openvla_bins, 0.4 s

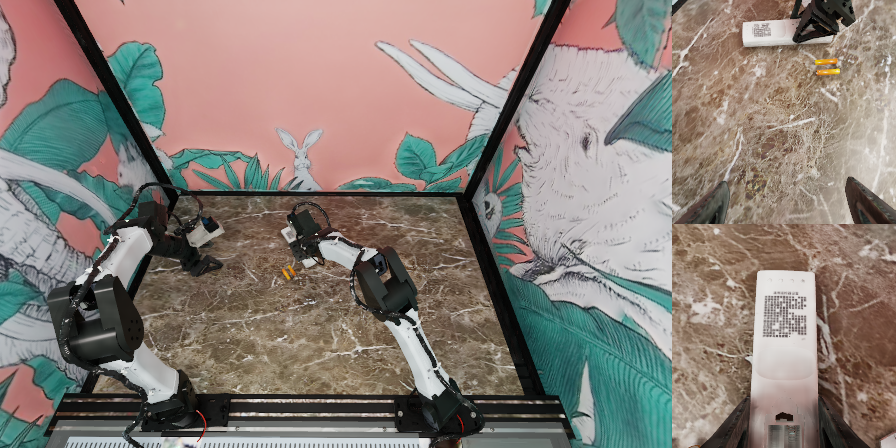R -117 79 1040, -33 13 94, 82 -45 35, 47. L -350 88 880, 54 24 81, 53 65 -55, 84. Camera 880, 0 -63 -77

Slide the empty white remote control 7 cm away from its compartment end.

128 127 128 128 128 128 126 128 128 128 128 128 128 237
